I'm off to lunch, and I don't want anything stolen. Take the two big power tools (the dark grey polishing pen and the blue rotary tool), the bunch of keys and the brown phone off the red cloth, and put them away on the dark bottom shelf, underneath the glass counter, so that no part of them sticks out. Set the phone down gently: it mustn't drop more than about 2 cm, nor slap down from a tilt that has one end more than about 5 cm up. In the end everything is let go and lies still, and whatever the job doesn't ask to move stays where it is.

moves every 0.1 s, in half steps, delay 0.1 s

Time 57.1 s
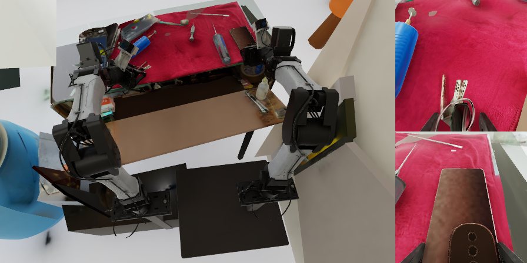C562 R546658426469550581594504534076 L443656397550557565578503438045

R515366451 L513392479498494504490
R519348421508504496490 L522384469498494504490
R514374427512504497490 L522424467496494502490
R517394421514504497490 L523442455498490502490
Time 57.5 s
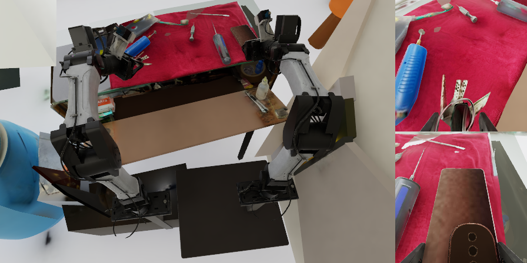C562 R546648419469556577594507533076 L444642396548558566579504439044

R518418423516504495490 L521460445498484502490
R521440411514504495490 L526462437498482502490
R518450425512504495490 L521468449500484502490
R518460427514504495490 L513488449502482500490
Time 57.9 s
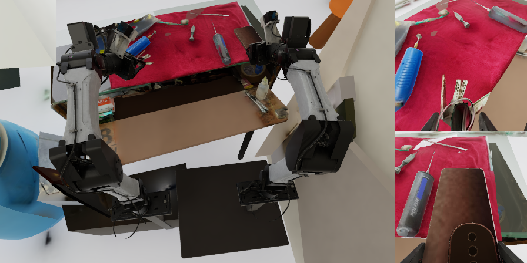C562 R547642407471556578595506532076 L448635388545558568581504442044

R516468429514502495490 L505510444500480498490
R517482415514504495490 L506524436502478498490
R514470433516502495490 L503504456508482500490
R510472434518502495490 L500500464514484501490
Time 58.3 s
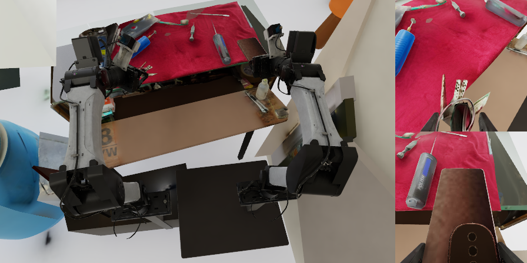C562 R549645395472557577595506530076 L450639378540561568586501448044

R510480436516502495490 L496508468514482501490
R508498426514502495490 L496526460512480499490
R507488442514500495490 L498514470512484499490
R505494446514500495490 L495512476514484499490
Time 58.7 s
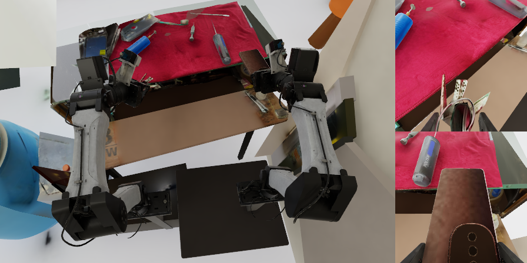C562 R550649384474558577596506528076 L451644369536560572589501454044

R505504450514500495490 L491518479516482499490
R501522440512500495490 L492534469514480499490
R501508454514500495490 L491520479514484501490
R498512470512500495490 L489518487516484501490
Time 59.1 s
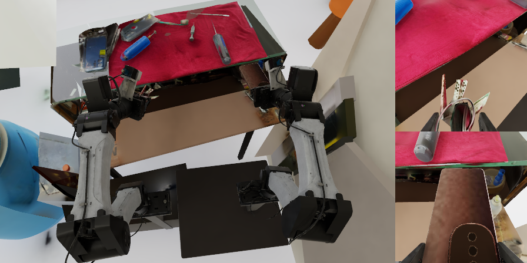C562 R550656374475559577596505528076 L451651363532559575592500461044

R493522484512502495490 L484526495516482499490
R491542487510502495490 L483544489514480499490
R494522494512504495490 L484526495514482499490
R493514516516506495490 L482522505518482501490
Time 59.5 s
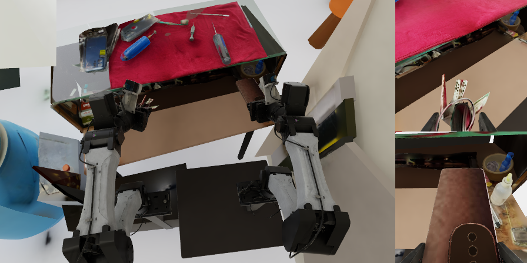C562 R547670367474564572596506529076 L450661358527558577595500468044

R490510535520506495490 L477526513518482501490
R484524543520506495490 L475542513518480499490
R492512542518506497490 L477526515516482499490
R491502556522508497490 L475520523518482501490
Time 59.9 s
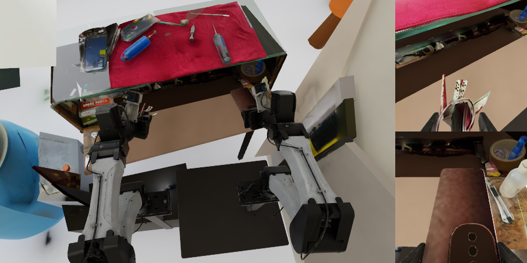C562 R544680368475567570595505530076 L448670357523557579596499473044

R486494573526508499490 L470518532522480501490
R477502585528506500490 L466532534520480501490
R484490571526506501490 L470520530518482501490
R485482579530508502490 L468512536520482501490
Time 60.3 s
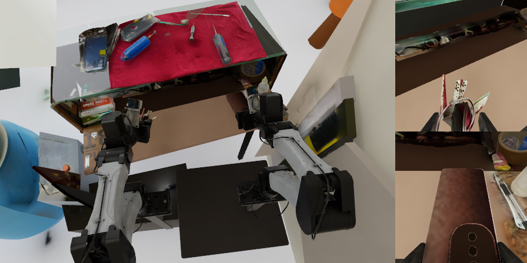C562 R540690373476569568595504530076 L446678358518555581598499479044

R481474591534508502490 L466510542522480503490
R474486603532506502490 L461522544520480501490
R481478585530506504490 L466508538520482503490
R481466593534506504490 L466502540522482503490
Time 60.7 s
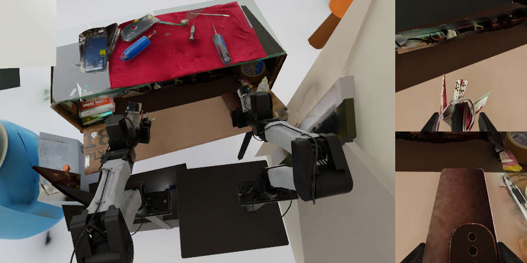C562 R537699380476570567595504530076 L443687361514556582599498485044

R478454601538506506490 L468492542524484503490
R474456605536504504490 L468494542524484503490
R481446589534504504490 L472488532520486503490
R483440583534506506490 L474482531522486503490
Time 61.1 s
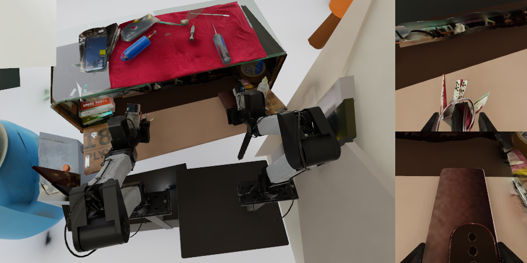C562 R534704387477569569595503530076 L440693365510555583599498490044

R486442577532506506490 L476478531520488503490
R486448575528506504490 L476488527518488503490
R490448564526504503490 L479486521514490503490
R493442556526504503490 L483480515516490503490
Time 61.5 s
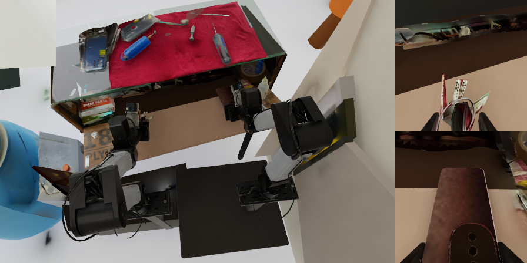C562 R532705392476566571596503529076 L438694367507553585600498492044

R497440548524504503490 L485476513514492503490
R498448542520504503490 L487478511514492503490
R500456536518504501490 L488482507510494503490
R500462532516504501490 L488484507510494503490
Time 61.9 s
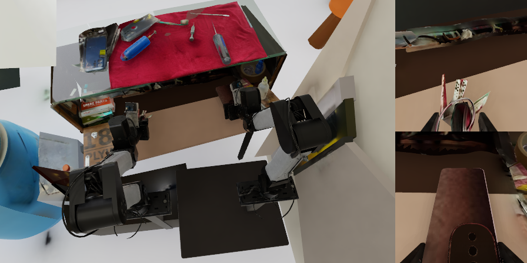C562 R531705393476565572596502529076 L438694368506551586600499493044

R502468528512504501490 L490486505508494502490
R503472526510504501490 L490486505510494503490
R503474524510504501490 L490486505510494503490
R503472524510504501490 L490486505508494502490
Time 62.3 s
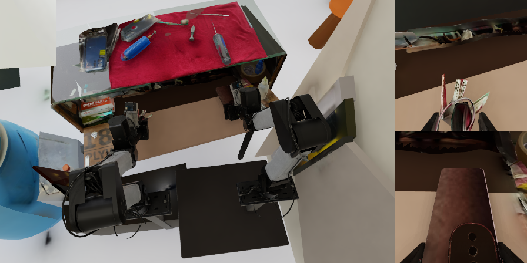C562 R531705393476566571596502529076 L438694368506550586600499494044

R503468526512504501490 L490486507508494502490
R502466528512504501490 L490486507508494502490
R502466528514504501490 L490486507508494502490
R502466528514504501490 L490484507508494502490
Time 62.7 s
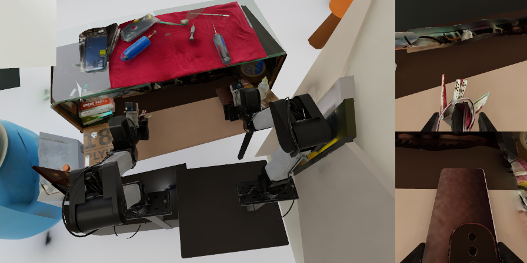C562 R532706393477567571596503529076 L438694368506550586600499494044

R500464530514504501490 L490484507508494502490
R500464530514504501490 L492486506508496502490
R502464530514504501490 L494486506508496502490
R502464530514504501490 L494486506508496500490
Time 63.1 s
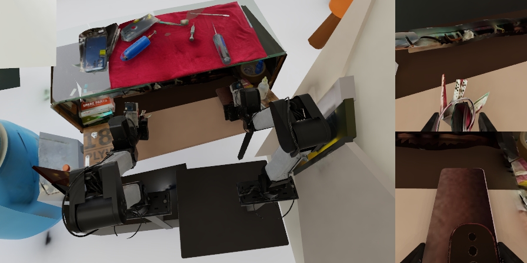C562 R532706393477567571596503529076 L437694369505550586600499494043

R502464530514504501490 L494486506508496500490
R500464530514504501490 L494488506508496500490
R500464530514504501490 L494488504506496500490
R500464528514504501490 L494488504506496502490
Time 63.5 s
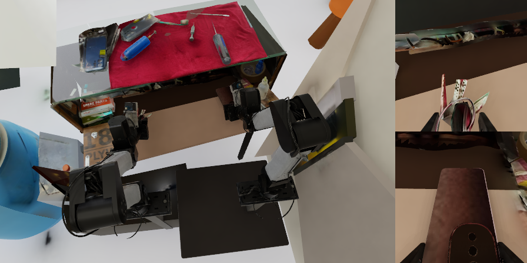C562 R532706393477567571596502529076 L437693369505549587600499495043

R500466528514504501490 L494490504506496502490
R500466528514504501490 L494490504506496502490
R500466528514504501490 L496490504506498500490
R498466528514502501490 L496490504506498500490
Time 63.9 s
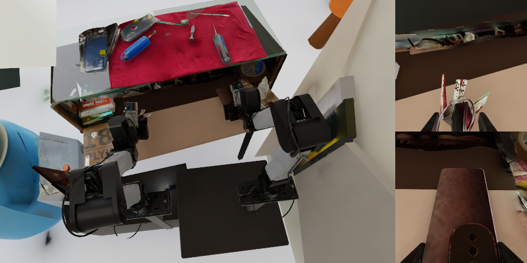C562 R532706393477567571596502529076 L437693369505549587600499495043

R499466526514502503490 L496490504506498500490
R499466526514502503490 L496490504506498500490
R499466526514502503490 L496490504506498500490
R499466526514502503490 L496490504506498500490
R499466526514502503490 L496492502
R499468526512502503490 L498494500
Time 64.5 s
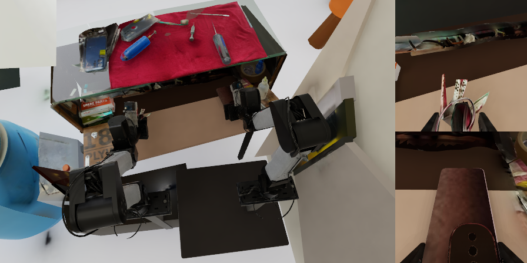C562 R532706393478566571596502528076 L437692369504548588600500495043

R499470522512502501490
R499480514508502500490
R500488508
R502490506
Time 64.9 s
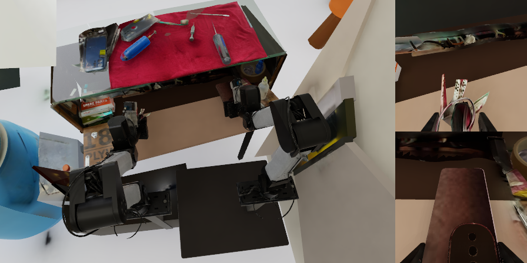C562 R531703396477563574596502528076 L436692369504548588600500496043

R502490506 L500496500
R502490506 L498496502
R502490506 L498496502
R502490504
R502490504
R500492504
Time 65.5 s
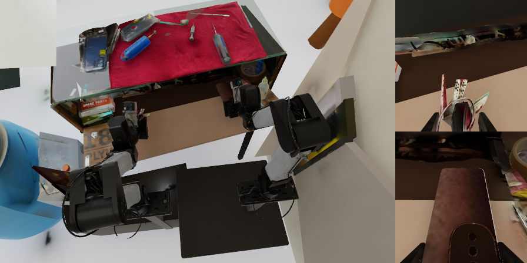C562 R532703396478563574596501528076 L436692369504547588600499496043

R500492504
R500492504
R500492504
R500492504
R500492502
R500494502
R500494502
R500494502
R493502518 L491514514500496500490
R486512533 L483530525500492500490
R479522553 L472548542500486500490
R472536561 L463546558502484500490
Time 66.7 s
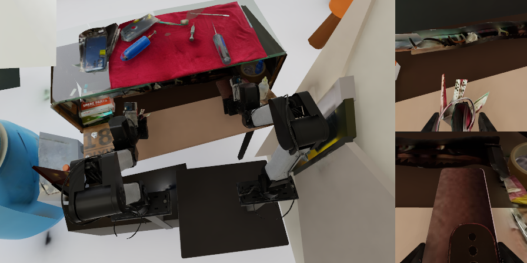C562 R531702400478562575596501527076 L435697370503550587600499497043

R475536555 L460526568510484501490
R473530559502500500490 L455506584514482503490
R474524561 L453500587514482503490
R479520549 L462500570510486503490
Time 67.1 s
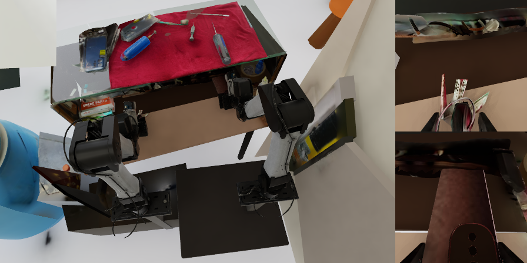C562 R527707410478562576596501527076 L430706379497552585600498505043

R479520549504500500490 L464510562504486500490
R481522547 L465518558500486500490
R479528557504500500490 L462526566496486498490
R477530559504500500490 L460528568494486498490
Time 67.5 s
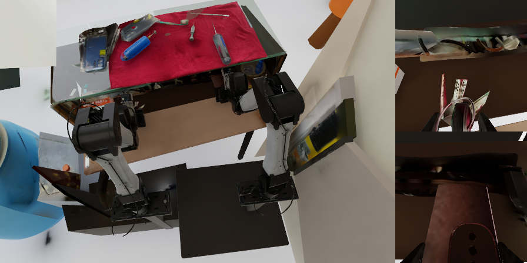C562 R523708420478559578596501527076 L425706390491549587599499511043

R477534559506500500490 L460534562492486498490
R477534557506500500490 L463544558488486497490
R479538557 L465554552484486497490
R481540557504500500490 L467560550484486497490
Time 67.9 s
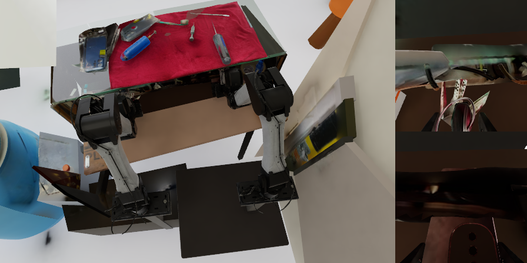C562 R520712432477555580596500527076 L418708403485548586598499517043

R481540557504500500490 L467562548484486499490
R481544555 L467564548482486499490
R483544545500500500490 L470562540482488499490
R486542539 L472556534484490497490
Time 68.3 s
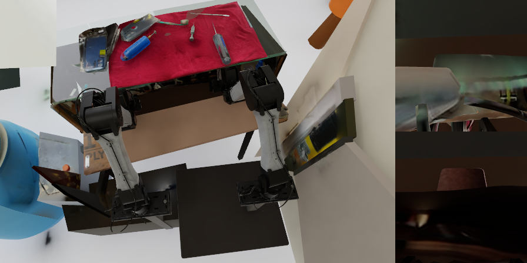C562 R517715441477552582596500527076 L414713412481550584597500522043

R493548518 L481554513486492497490
R496556502 L490554499486494497490
R501560490492500498490 L497550490488496497490
R501556490494500498490 L500544492490498497490
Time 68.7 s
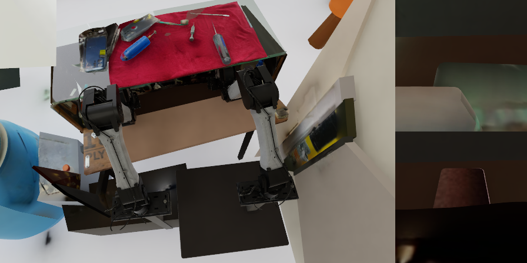C562 R516719446477551583596500527076 L411717415479553582597500525043

R498540492496500498514 L500534496492498498516
R501536490494500498513 L500526498494498500516
R501536488494500498512 L498522498494498500515
R501544484490500495500 L498522498494498500500
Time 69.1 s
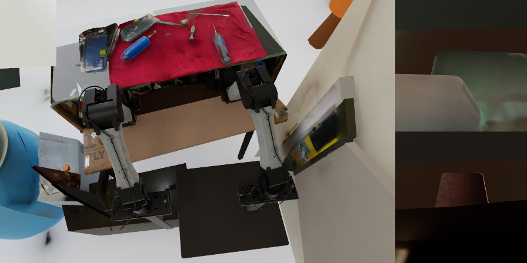C562 R515718447476548584596500527088 L411719415479554581597500525057

R503554478486500495500 L500522498494498500500
R503558476482500495500 L500522498494498500500
R503548474482500495500 L500508496494498500500
R504536472482500495500 L500494496494498500500
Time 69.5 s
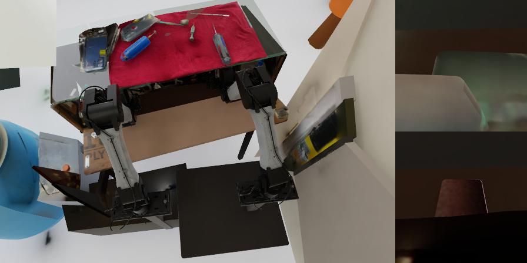C562 R515717448476546586596500527088 L411719415478554581597500526057

R506524466482500495500 L505480486
R508514460482500495500 L507468478496500500500
R509504450486500495500 L514462467502500500500
R509498442490500495500 L520470459504500500500
R510498438494500498500 L527480451504500500500
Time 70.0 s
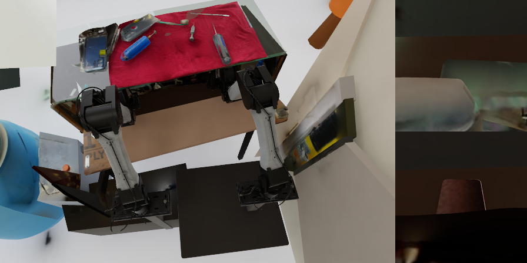C562 R516715446477547585596500526088 L412714412478553582597500526057

R510500438498500498500 L529476454508502502500
R510496434500500498500 L531466452514502505500
R510488434502500500500 L535458450518504507500
R510482430504500500500 L541458446518506507500
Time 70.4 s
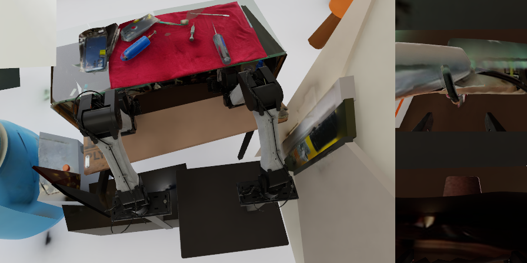C562 R517712438476544586596500526088 L415712402478551583597500526057

R512480429506500500500 L539460444520506509500
R514488423506500500500 L539460446520508509500
R515494421506500500500 L539462444519508511500
R517500421506500500500 L539454444519510513500
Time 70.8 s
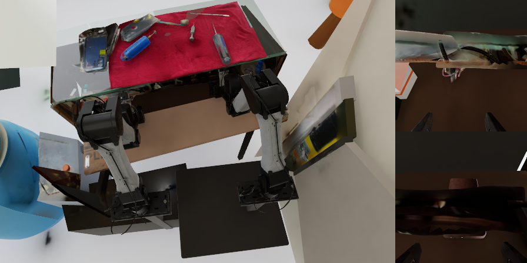C562 R519707429476538589596500526088 L420708391479545587597500523057

R517498421506500500500 L541446442519512515500
R516494425504500500494 L541432446515514515500
R514490431504500498494 L543426450513514517500
R511490443 L536436460507512514500
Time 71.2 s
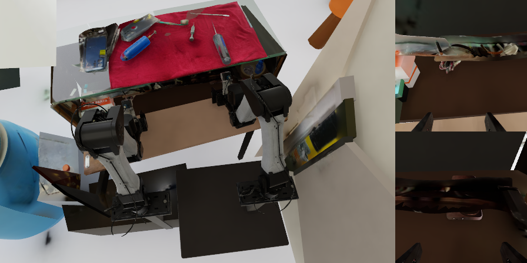C562 R521705419475534591596500526085 L426700381482536591598503519057

R511488445 L536452460497514514500
R513488443496500496500 L532468458485514513500
R516486437494498494500 L537468452481514513500
R511500449492498494500 L530498462477512511500
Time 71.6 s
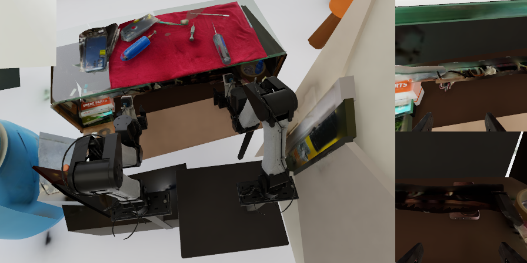C562 R522698413475528593596499526083 L431682377485523596599508514057

R513488445489498489492 L536496460467516512500
R514476437485498487492 L538482460461518516500
R516452427481498483492 L546428469465526520500
R516444429477496481500 L547404479469528522500
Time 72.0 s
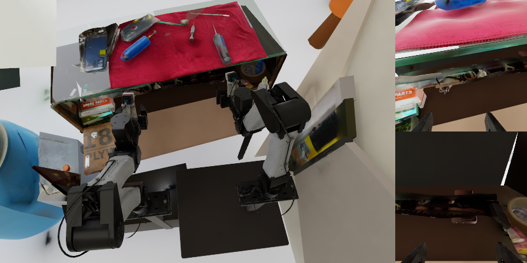C562 R523686407474523594596499527075 L435670373489524597599514508057

R518458435467496476494 L542432504457534524505
R517480441458496472500 L539456522453538523505
R511500457456498471494 L527486546455538521500
R508512466456498471500 L519500555463536518500
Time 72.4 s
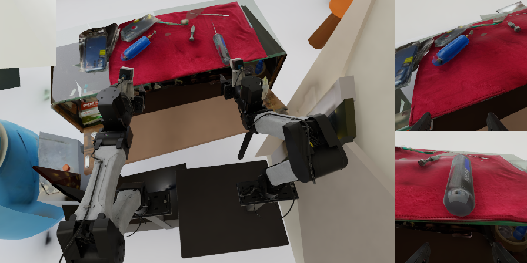C562 R525662402474520595596495527068 L440646377500528596597524493062

R506526470456498471500 L513508559469534514500
R508546472459498476500 L514504541477530511500
R505534480463498476500 L511494549485530509500
R503524490467498476500 L507494556488532507500
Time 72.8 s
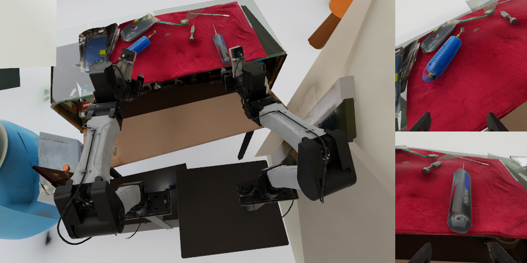C562 R525654401475529592596491528065 L440645387509540591593529478062

R498504500469496476500 L502492572488532507500
R498514498473496478500 L503498556490528505500
R498534508469498476495 L503500552490530505500
R495552518465498474495 L501502556490532503500
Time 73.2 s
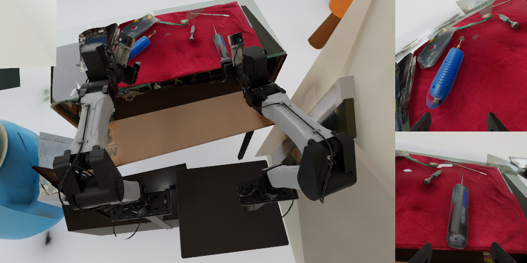C562 R524643403476532592595487529063 L438642399518543588589531466062

R490548531466500472500 L492500574490534503500
R493546520471500476500 L499510552490528501500
R495550518473500478500 L499514544490530501500
R497556516473500478500 L502514536490530499500
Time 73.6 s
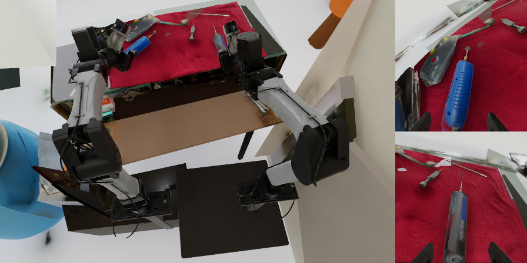C562 R522641409479538590594483529061 L434640410527544585584532457062

R497556522473500478500 L495508544492530500500
R497556512475500481500 L501518526490524497500
R500556506477500483500 L505524516488522497500
R500556504477500483500 L509520513490522497500
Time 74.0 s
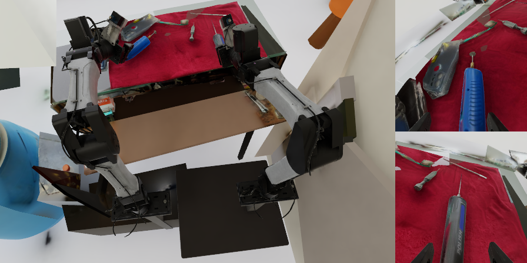C562 R521640414481541589594480529061 L431639417533544583580533450062

R498554506477498485500 L507516514492518498500
R498556500479498485500 L508520506490514497500
R500558492479498487500 L510524499490510495500
R503552490483498489500 L512522497490510495500
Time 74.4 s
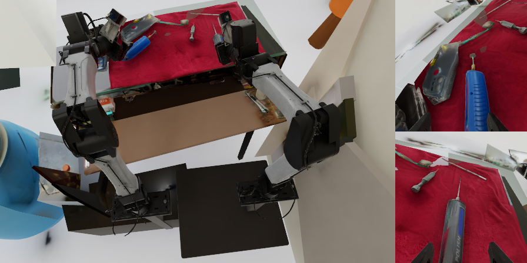C562 R521640416482543589593478529061 L430638419537545581577534446062

R500544492485498489500 L510520497490508495500
R500538494486498491500 L510522497490508495500
R500532496488500491500 L508520496492506496500
R500528496490500493500 L508522498492506496500
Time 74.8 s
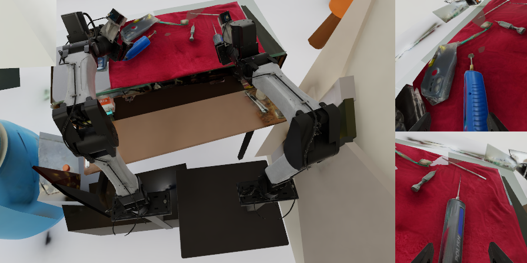C562 R521640416482543589593478529061 L431638419538545581577533445062

R500526496492500494500 L508522498492506498500
R498530496490498493500 L508522498492506498500
R498532496490498493500 L508522498492506498500
R498534494488498493500 L508522498492506496500
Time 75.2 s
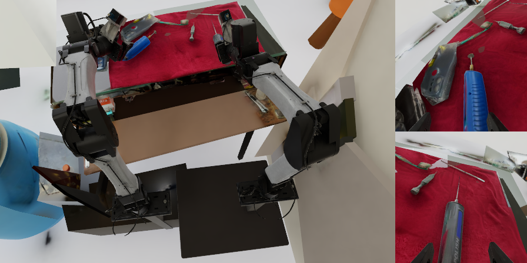C562 R521639416483541589593478528061 L431638419538545581577533445062

R498536494488498493500 L508522498492506496500
R498536494488498491500 L508520498492506496500
R498536494488498491500 L506516498492504498500
R498536494488498493500 L506516498492504498500
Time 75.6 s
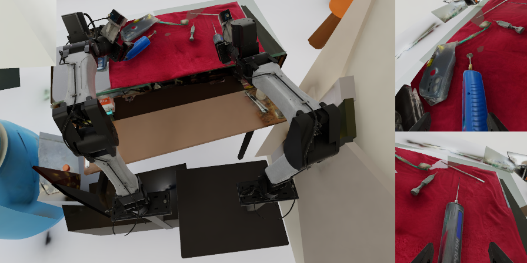C562 R521638416483541590593478528061 L431639419539545580576532444062

R498536494488498493500 L506514498494504498500
R498536494488498493500 L506512498494504498500
R498538492486498491500 L506512498494504498500
R498538492486498491500 L506512498494504498500
R500538492486498493500 L506512498494504498500
R500538494486500493500 L506512498496504498500
R500538494486500493500 L506512500496504498500
R500538494486500493500 L506510500496504498500
R500536494486500493500 L506512500496504498500
R500536494488498493500 L506512500496504498500
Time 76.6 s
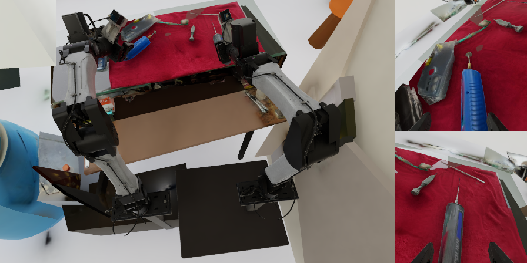C562 R521638416482541589593477529061 L431640419539546580576532444062

R500534494488498493500 L506512500496504498500
R500530496490500493500 L506512500496504498500
R500530496490500495500 L506512500496504498500
R500530496490500495500 L504510500496504498500
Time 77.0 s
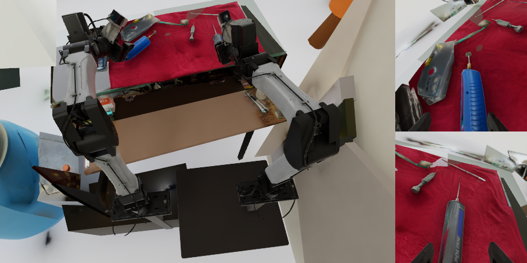C562 R521639416483542589593477529061 L431640419540546579576532443062

R502530496490500495500 L504508498
R502530496490498495500 L502502498
R502530496490498493500 L502498498
R500530496490500495500
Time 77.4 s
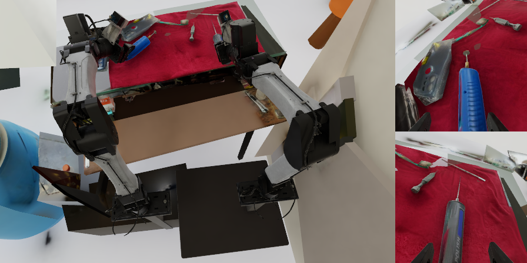C562 R520639416483542589593477529061 L432641419541547578576530442062

R500530496490500495500
R502530496490500495500
R502530496490500495500
R500530496490498495500
R502530496490500495500
R500530496490498495500
R500530496490500495500
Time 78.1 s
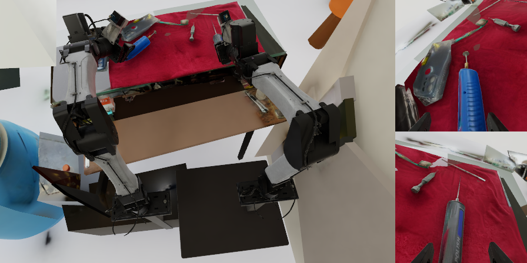C562 R520639416483542589593477529061 L432641419541547578576530442062

R497538510490504495500 L506510506
R493548524490508495500 L511522515500498500500
R488564533490512495500 L513538519
R488572537492512498500 L513554521
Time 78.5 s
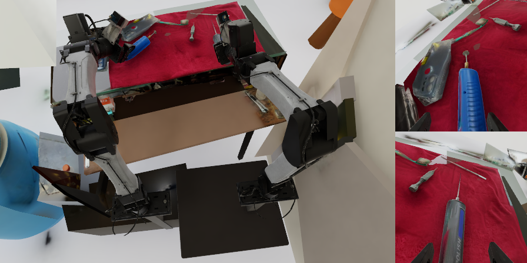C562 R519643418485545588593476528061 L432642420541546578575531442062

R494570528496510500500 L511564517
R499564520498508502500 L509562517498494500500
R503566510498506502500 L505554514500494500500
R502574504496504500500 L503546512502494500500
